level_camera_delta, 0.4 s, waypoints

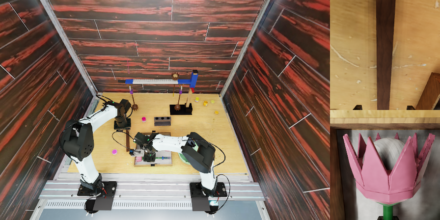R -88 830 282, -19 98 0, -3 0 100, 8. L -248 779 445, 1 100 1, 98 -1 19, 39. Camera 859, 2 78 63, 100 -2 0

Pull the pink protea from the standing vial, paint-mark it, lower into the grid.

R502440504500502502497 L516499502527513475501
